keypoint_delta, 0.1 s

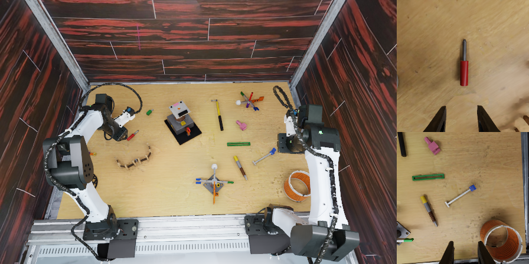R 321 708 357, 2 93 37, 100 0 -4, 26. L -329 867 483, 12 97 19, 81 2 -59, 38. Camera 936, 1 86 50, 100 -1 0

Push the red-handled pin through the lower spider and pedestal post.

R500500500495500500504500500 L501503501507499497500500503
